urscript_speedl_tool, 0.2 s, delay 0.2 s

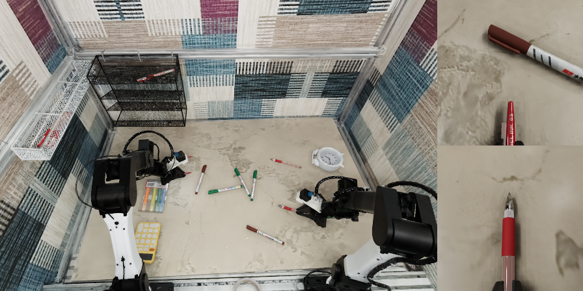R 295 867 377, -70 67 25, 35 1 94, 8. L -168 867 546, 71 67 21, 28 0 -96, 9. Camera 880, -1 78 63, 100 1 0

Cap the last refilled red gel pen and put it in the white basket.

speedl(in_tool([0.085, -0.008, -0.067, 0.02, 0.00, 0.00]), a=5) # right
rq_move(255) # right
speedl(in_tool([0.089, 0.013, -0.082, -0.03, -0.02, -0.03]), a=5) # left
rq_move(255) # left
